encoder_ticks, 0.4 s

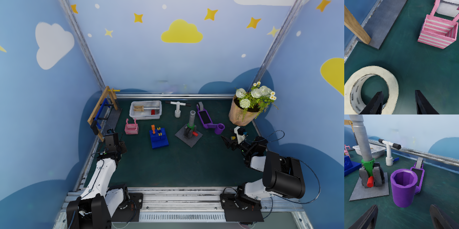R joints -21 84 17 51 -56 -16, 331 -283 137, 80 58 -14, 59 -81 4, 70. L joints 9 56 28 -21 -10 -11, 266 376 97, 62 28 -74, 41 -91 0, 46. Camera -142 54 870, 65 0 -76, 0 -100 0
1806,2999,2236,2628,1407,1872,70,2150,2687,2369,1808,1933,1922,46

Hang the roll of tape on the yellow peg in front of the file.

1806,2999,2236,2628,1407,1872,70,2207,2662,2327,1809,1998,1992,47
